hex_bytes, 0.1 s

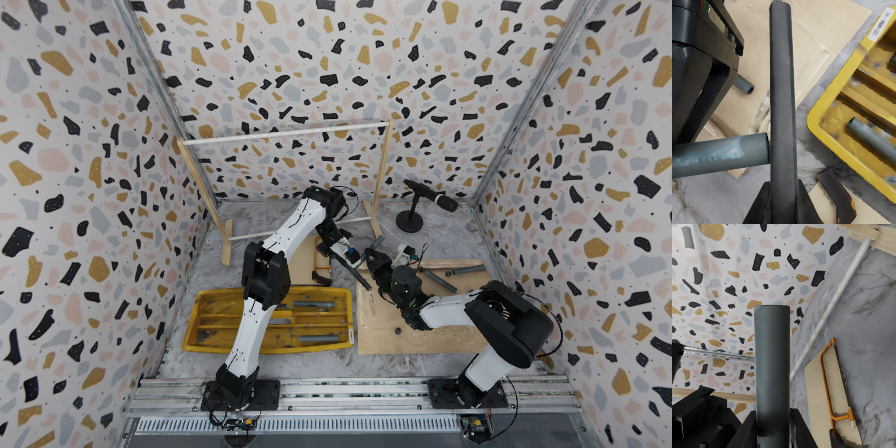R 114 728 487, -44 13 89, 29 96 1, 19. L 38 738 460, 42 86 -29, -77 16 -62, 14. Camera 894, 1 77 64, 100 -1 0

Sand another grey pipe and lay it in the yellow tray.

81E80180C800800800FFF7FD7F68008067FF809FFF
